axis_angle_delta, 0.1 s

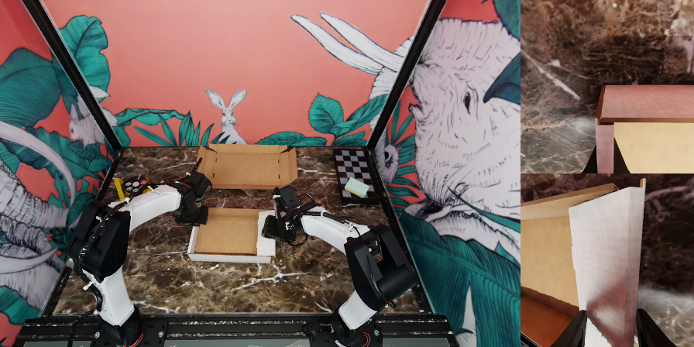R 282 -98 53, 19 40 -90, -5 -91 -41, 43. L 339 159 32, 17 2 -99, -5 -100 -2, 8. Camera -126 -58 870, 64 -1 -77, -1 -100 0

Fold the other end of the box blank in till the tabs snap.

right position: 0.4 0.3 -0.3; rotation: -1.00 0.06 -0.04 12.0; gripper: 4.1
left gripper: 0.0
